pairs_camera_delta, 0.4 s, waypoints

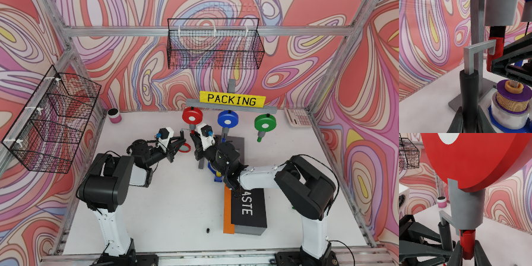R -22 7 845, -62 -63 47, 78 -48 39, 13. L -70 28 886, 81 -46 37, 59 64 -49, 14. Camera 872, 0 -63 -78

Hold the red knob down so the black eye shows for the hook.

R: position x=+3 y=+19 z=+17 rotation rx=-1.9 ry=+1.8 rz=-1.4 grip=-13 | L: position x=+1 y=+1 z=-2 rotation rx=+0.2 ry=+0.4 rz=+0.4 grip=-14
